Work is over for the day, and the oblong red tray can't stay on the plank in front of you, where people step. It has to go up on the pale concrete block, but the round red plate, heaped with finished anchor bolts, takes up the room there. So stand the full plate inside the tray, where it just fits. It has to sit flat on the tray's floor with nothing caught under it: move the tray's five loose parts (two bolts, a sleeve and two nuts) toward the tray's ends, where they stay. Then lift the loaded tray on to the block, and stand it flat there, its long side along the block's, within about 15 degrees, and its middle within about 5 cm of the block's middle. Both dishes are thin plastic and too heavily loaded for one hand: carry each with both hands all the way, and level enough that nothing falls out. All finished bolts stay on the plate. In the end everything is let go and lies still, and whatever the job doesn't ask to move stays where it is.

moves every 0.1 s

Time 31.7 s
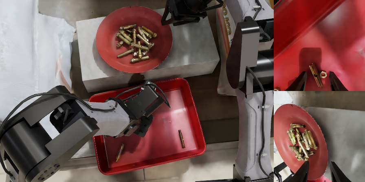C570 R518685368449586497583550526039 L496723309512595528589502454041

L501501496
L500501497
L500501497
L500501497
L500501497
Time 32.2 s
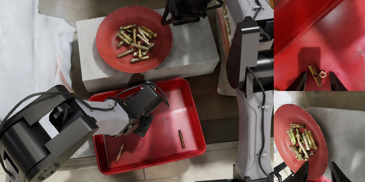C570 R518685368449586497583550526039 L496723309513596526588501453041

L499501498
hold
hold
hold
hold
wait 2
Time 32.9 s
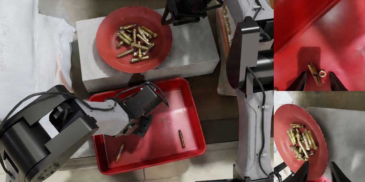C570 R518685368449586497583550526039 L496724308513596525588500453041

hold
hold
hold
L501500501501505500511
L501501501501511500511
L501501501500511500506
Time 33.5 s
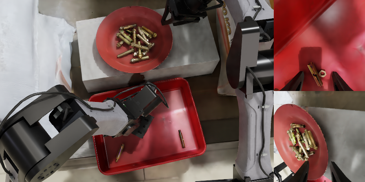C570 R518685368449586497583550526039 L496724308514596525586501449051

L501501501500507500500
L502501501500504499500
L502501500
L501502500
L500502500
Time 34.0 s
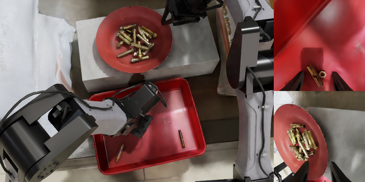C570 R518685368449586497583550526039 L496724308516596525583501445051

L500503500
L500503500
L500503499499500500460
L499503499499500500460
L500502500500500500469
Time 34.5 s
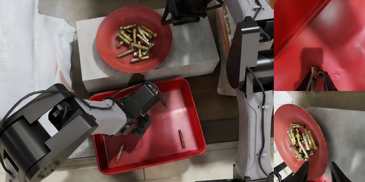C570 R518685368449586497583550526039 L496724309516596525583500444020

L499502499500500500481
L499502499500500501481
L499502499500500501481
L499492498
L499483497500498501490
L498474493500491501490
L497465489500483500490
L494461484501477500490
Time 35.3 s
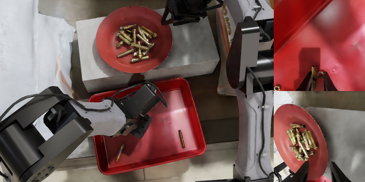C570 R518685368449586497583550526039 L496720307515596524587498451020

L489464479501473501490
L477476478501471502490
L467485479501469503490
L462492485501469504490
L463495492503469503490
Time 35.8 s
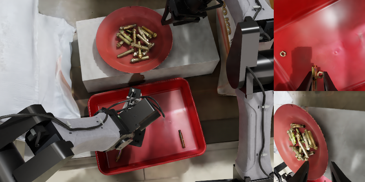C570 R518685368449586497583550526039 L491716299508596525597498476019

L466498502504470502490
L467501508504470502490
L474504517505471501490
L476508522505471501490
L482511519505479502490
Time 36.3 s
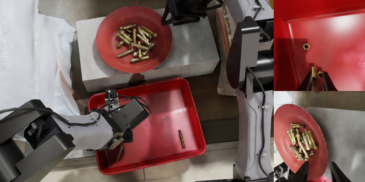C570 R518685368449586497583550526039 L479721299497597525599501511019

L489510516505487502490
L493503511506493501490
L493499507506495501490
L493496505505496501514
L493495505504496502513
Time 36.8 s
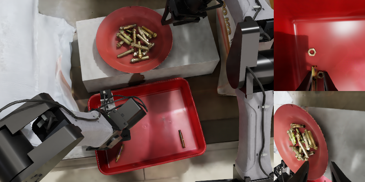C570 R518685368449586497583550526039 L477725300496597525599500516026

L493495505504496502511
L495494506504496502500
L495494506504496502500
L495494506504496502500
L495484505504497502500
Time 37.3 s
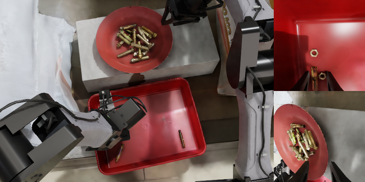C570 R518685368449586497583550526039 L477725300495596526598500518031

L496475504503498502500
L499456504501499497500
L498442504498499494500
L498432511495500489500
L501430515492502486500
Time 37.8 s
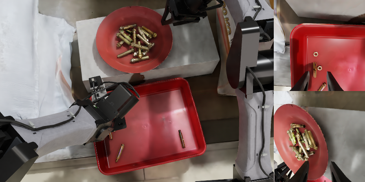C570 R518685368449586497583550526039 L475706307501595532597491524031

L501439525489505484500
L501448530488508484500
L502464531488509485505
L506475528489510485505
L509486524488511486500
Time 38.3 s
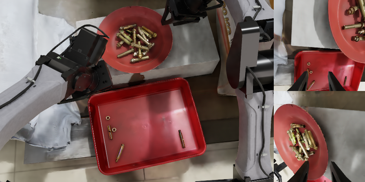C570 R518685368449586497583550526039 L471689325517594528593475528036

L511492513490511489500
L511491517492510488500
L511490523493509487500
L509490534493508485500
L509491525495507487500
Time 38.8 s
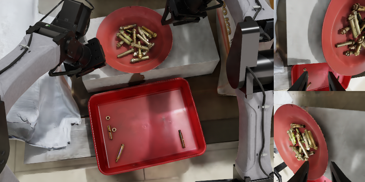C570 R518685368449586497583550526039 L470688337527594521590468528036

L511492519495508487500
L512492516495508487500
L512493519495508488500
L509494517496506489500
L511494511496506490500
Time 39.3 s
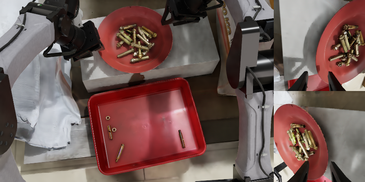C570 R518685368449586497583550526039 L469687348537591519587459528036

L512494503496506491500
L512494503497506491500
L511494503497506492500
L510494505497506492500
L510494506497506492500
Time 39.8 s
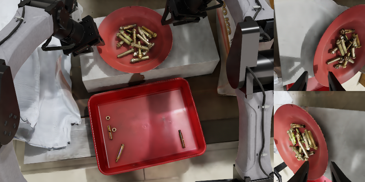C570 R518685368449586497583550526039 L469687352540590517585456528036

L509495505497505492500
L509495504497505492500
L510495501498505493500
L510494499498505493500
L511494497498505494500
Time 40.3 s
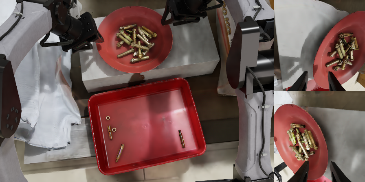C570 R518685368449586497583550526039 L468687354542589516585455528036

L511494497498505494500
L511494498498505494500
L511495498499505494500
L509496498499504495500
L506497497499503496500
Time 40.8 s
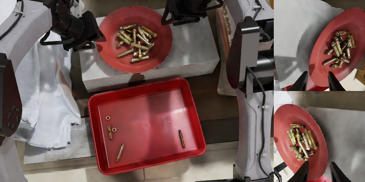C570 R518685368449586497583550526039 L470686354546588514584452526036

L504498498499502498500
L502499499
hold
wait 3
R499507498 L500507500
R497513497 L499513500
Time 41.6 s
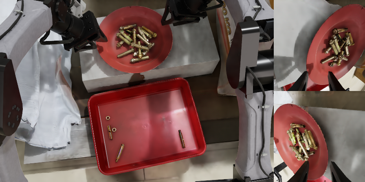C570 R518686368449586497583550525039 L471686353548587513583450525036

R498513496 L499514499
R498512498 L500517498
R497509500 L501518500
R496510499 L502518501
R496509498 L502517502
